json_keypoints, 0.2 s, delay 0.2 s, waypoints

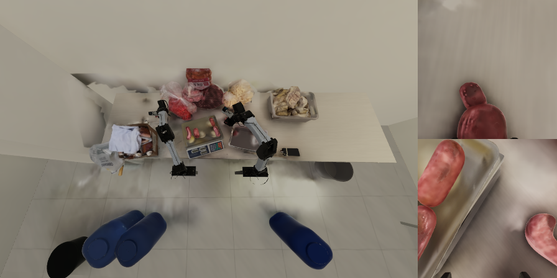R 403 -59 186, 24 47 -85, 77 -62 -12, 50. L 547 599 23, 22 63 -74, 93 10 36, 38. Camera -30 58 1085, 29 3 -96, 1 -100 -3
{"right": {"points": [374.2, -115.2, 287.7, 376.0, -37.4, 189.9, 430.2, -81.0, 181.3]}, "left": {"points": [521.0, 522.9, 111.6, 574.0, 602.1, 33.0, 519.8, 596.1, 12.1]}}

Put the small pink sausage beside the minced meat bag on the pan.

{"right": {"points": [484.4, -258.9, 210.1, 430.8, -189.6, 116.4, 520.6, -183.4, 113.0]}, "left": {"points": [521.0, 509.7, 164.2, 570.0, 587.0, 82.9, 524.4, 582.6, 65.9]}}
